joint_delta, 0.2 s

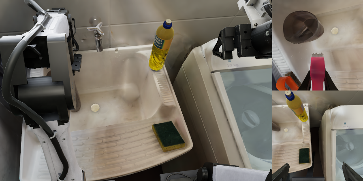R joints -12 77 99 -85 -5 -12, 273 -224 567, 48 -1 -88, 1 -100 2, 92. L joints 3 122 94 -61 -4 10, 409 219 295, 2 9 -100, -11 -99 -9, 21. Camera -18 92 902, 49 -16 -86, -13 -99 11

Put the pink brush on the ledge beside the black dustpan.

L541431444570447463480
